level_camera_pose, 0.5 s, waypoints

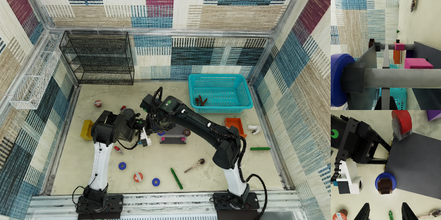R -8 802 461, -7 96 27, 97 0 24, 39. L -3 901 514, 99 0 -16, 0 100 1, 6. Camera 982, 1 82 57, 100 -1 0
R498701365493596527597500524039 L499725379599500484500600501006

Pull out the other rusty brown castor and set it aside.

R498707367494596527596498529040 L500727379599500487499600498000
